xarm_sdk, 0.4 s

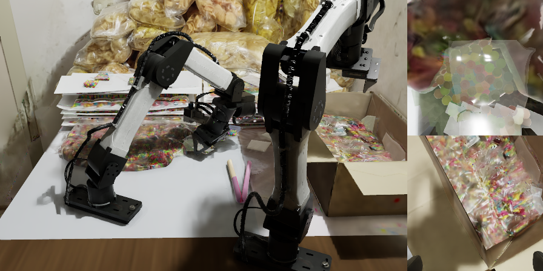R 275 -277 319, 48 -2 -88, -2 -100 2, 94. L 361 108 16, 5 44 -90, 98 -20 -4, 63. Camera -629 -319 642, 81 35 -48, 40 -92 0
right.set_servo_cartesian([274.7, -277.4, 318.6, 179.0, -28.9, -0.6])
right.set_gripper_position(850)
left.set_servo_cartesian([361.0, 108.3, 16.3, -177.4, -26.3, 77.2])
left.set_gripper_position(573)

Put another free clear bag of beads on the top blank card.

right.set_servo_cartesian([274.7, -277.3, 318.7, 179.0, -28.9, -0.6])
left.set_servo_cartesian([369.3, 103.2, 13.3, -179.3, -25.7, 77.0])
left.set_gripper_position(583)
